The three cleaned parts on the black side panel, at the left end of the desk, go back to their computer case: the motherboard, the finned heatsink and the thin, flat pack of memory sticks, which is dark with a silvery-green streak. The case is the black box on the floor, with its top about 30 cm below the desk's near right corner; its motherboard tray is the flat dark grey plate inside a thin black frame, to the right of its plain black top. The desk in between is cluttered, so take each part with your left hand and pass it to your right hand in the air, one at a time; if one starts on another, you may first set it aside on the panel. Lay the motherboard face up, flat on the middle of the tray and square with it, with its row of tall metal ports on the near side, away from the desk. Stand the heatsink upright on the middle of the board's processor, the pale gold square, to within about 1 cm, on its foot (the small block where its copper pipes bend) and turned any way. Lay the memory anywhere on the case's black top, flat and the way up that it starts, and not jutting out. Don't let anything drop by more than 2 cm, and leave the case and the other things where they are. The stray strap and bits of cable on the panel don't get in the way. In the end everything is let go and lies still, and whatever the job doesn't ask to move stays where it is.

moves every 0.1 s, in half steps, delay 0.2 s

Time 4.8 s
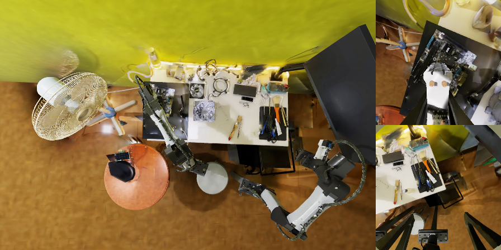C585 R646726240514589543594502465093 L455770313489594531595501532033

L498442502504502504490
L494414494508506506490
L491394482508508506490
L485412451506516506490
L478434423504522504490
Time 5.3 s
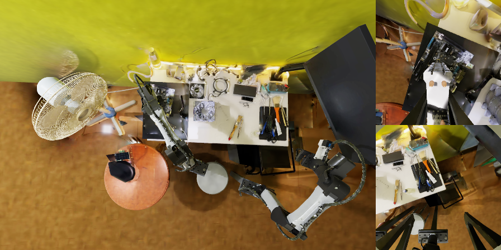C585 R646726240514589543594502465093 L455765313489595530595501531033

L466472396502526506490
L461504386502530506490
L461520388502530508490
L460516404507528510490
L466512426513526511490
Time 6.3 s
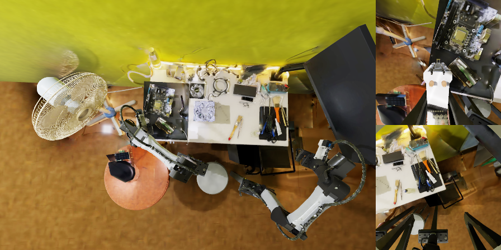C585 R646726240514589543594502465093 L442767276492594532598503517033

L495516514510506503490
L495514514508504502490
L502516506504504498490
L508520500500502494490
L508516500498502494537
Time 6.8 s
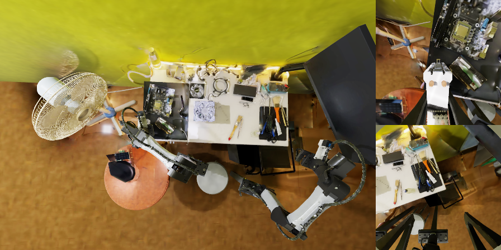C585 R646726240514589543594502465093 L442772276492594533599503515033

L506512500498502494537
L506510500498502494531
L506508498498502494500
L510492493498502494500
L511476487498502494500
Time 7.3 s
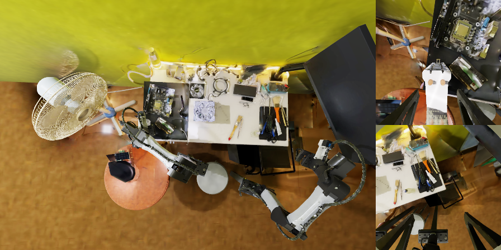C585 R646726240514589543594502465093 L442773276492594533599503515069

L513450481496500494500
L512428473
L511416475488488503500
L511418477480476509500
L516436499475460517500
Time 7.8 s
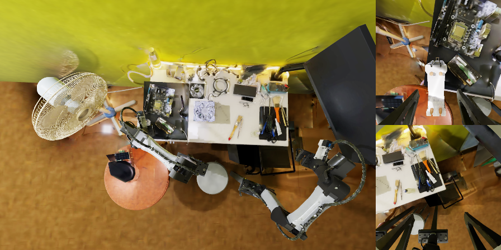C585 R646726240514589543594502465093 L443766274493594532599502516069

L521454517473448526500
L532472536478438533473
L535480544484430541473
L542496542495430544485
L546512537505430544500
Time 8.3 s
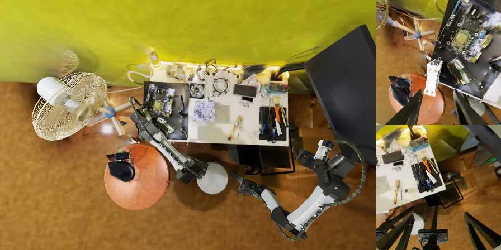C585 R646726240514589543594502465093 L449756281474595517593519533050

L544536530514428539500
L540546530522428537500
L532554532532426534500
L526562535540424530500
L522568529547424523500
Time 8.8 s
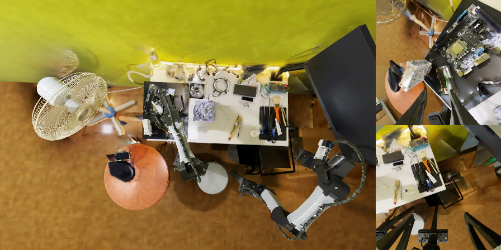C585 R646726240514589543594502465093 L464762291451587508572535560042

L521568525555424521500
L525562517557430517500
L527560514557436515500
L524554505549448513500
L522548497541456512500
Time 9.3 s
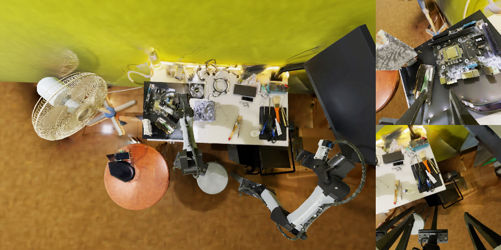C585 R646726240514589543594502465093 L473775296441580509540519590042

L510532491523472511500
L499518490509484510500
L490504493500492508500
L490500493496496508500
L487500491494496508500
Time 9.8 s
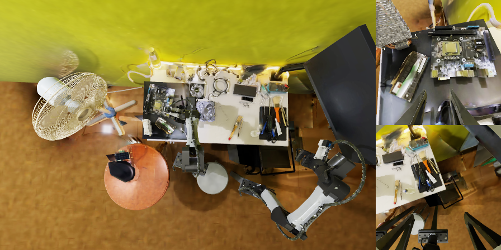C585 R646726240514589543594502465093 L478782297438577514522500597042

L489500491494498508500
L489500491494498508500
L489500491492498508500
L489502489492498508500
L489500489492496508500
L489502489492498508500
L489502489492498508500
L489500489492498508500
L489502489492498508500
L489500489492498508500
L487500489492498508500
L487502489492498508500
L483506487493498510500
L477512487493496512500
L465532486493496516500
L451548485493496520500
L447556485491498517500
L447552491491500513500
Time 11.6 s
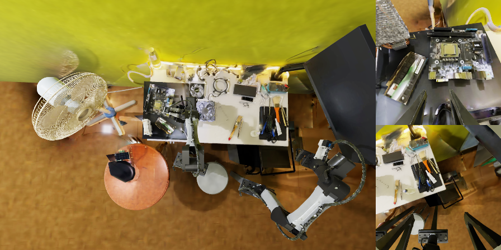C585 R646726240514589543594502465093 L477784297437576516521497598042

L458538498492502508500
L466534498492502506500
L477528491490502505500
L487524487488500503500
L495514488490502503500
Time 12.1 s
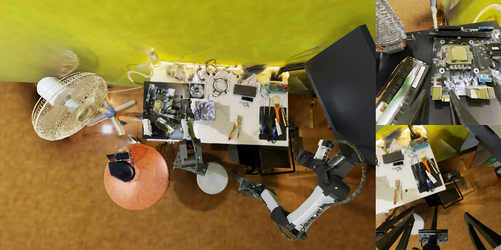C585 R646726240514589543594502465093 L470792297434574514520499598042

L500506492492502500500
L500506492492502500500
L499506490492502500500
L499506490492502500500
L499506490492502500500
L499508490492502500500
L499508490492502500500
L499506490492502500500
L499506490492502500500
L499506490492502500500
L500506492492502500500
L500506492492502500500
L500506492492502500500
L500506494494502500500
L500506494494502500500
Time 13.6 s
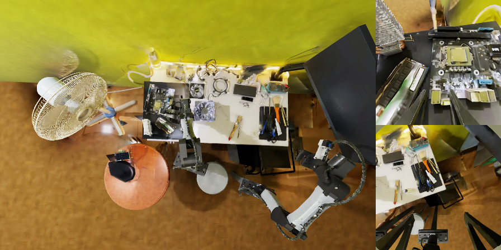C585 R646726240514589543594502465093 L469792297434574515520499598042

L500506494494502500500
L500506494
L497508490492500502460
L493508486490500505460
L491508486488500505480
L491508486488500507485
L491506488490500507485
L491506490490500507485
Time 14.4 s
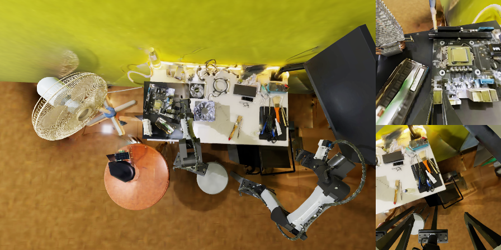C585 R646726240514589543594502465093 L469792297434573514521500598015

L491504488490500507490
L491504488490500507490
L486478499499496510490
L482452507507494516490
L486432505505494516490
L492412502505494516490
L492396500507492518490
L492386508513492519490
L487402517519492521490
L481420521523490521490
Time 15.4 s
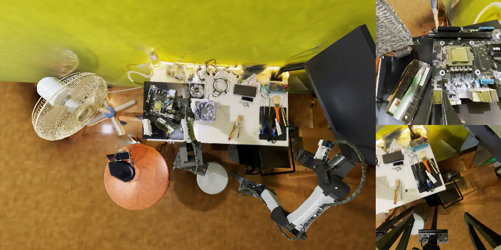C585 R646726240514589543594502465093 L470786295434575510522506597015

L488464509513492511490
L500494500504494500490
L498494504506494502490
L496490508510494503490
L491484513512494507490
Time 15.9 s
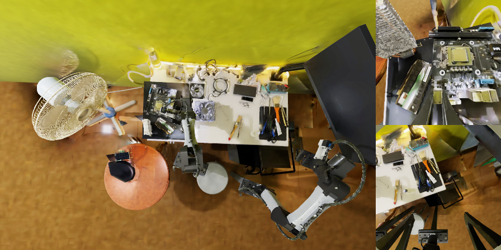C585 R646726240514589543594502465093 L472782294435575511523506597015

L489482513513492509490
L487480513513492511490
L485478513513492511490
L485478513513492511490
L485478515513492511490
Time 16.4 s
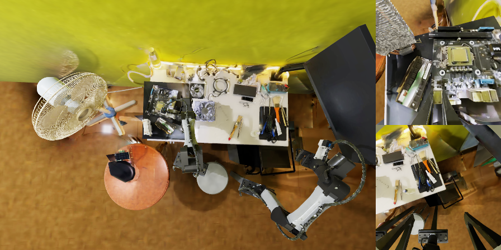C585 R646726240514589543594502465093 L473784293438578510524507597015

L485478515513492511490
L485478515513492511490
L485478515513492511490
L485478515513492511490
L485478515513492511490
L485478515513494511490
L487480513511496511490
L489480513509496510490
L489482511507496510490
L488482509507498510490
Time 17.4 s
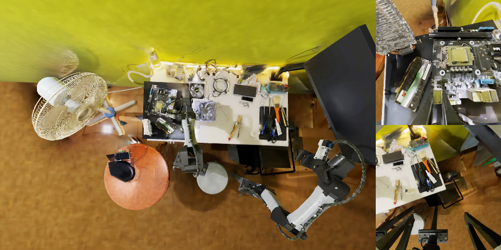C585 R646726240514589543594502465093 L473783294437577510522505597015

L490482509507498510490
R500500500500500500460 L493462514515496513490
R500500500500500500460 L497440520523496519490
R498500498500500500468 L527390516535498524490
R498500498500500500488 L553344511548502527490
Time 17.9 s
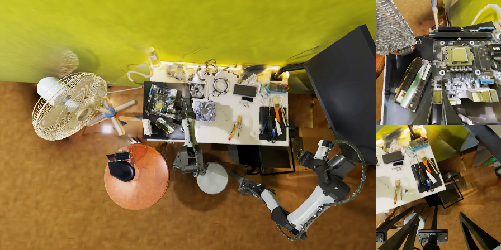C585 R646726240514589543594502465065 L473783294436576511522504598015

R498500498500500500494 L588324495551514523490
L607324480549524519490
L616366461529534516490
R496502498 L615404449511542515490
R486508501494496500500 L611444442497548518490
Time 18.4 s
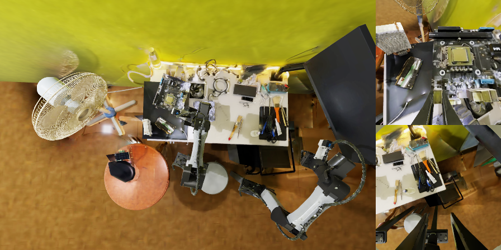C585 R646726240514589543594502465043 L492758295435565540537481591015

R476514503488494503500 L609464438493552518490
R453520513482486503500 L598482432495554520490
R437524520478480503500 L590496431499552522490
R425526526476474501500 L584500431505550518490
R422524529476472499500 L584502433511548515490
